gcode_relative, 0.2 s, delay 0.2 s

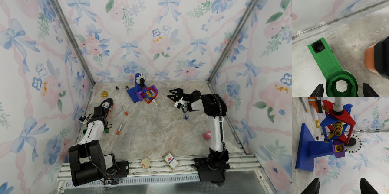R 471 -106 138, 22 97 11, 1 -11 99, 55. L 233 437 79, 22 52 -82, 93 -36 2, 53. Camera -123 113 859, 62 -3 -78, -5 -100 1

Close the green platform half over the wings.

T1 G91 G1 X0.0 Y0.0 Z0.0 A0.0 B0.0 C0.0 S56.1
T2 G91 G1 X0.0 Y0.0 Z0.0 A0.0 B0.0 C0.0 S11.0
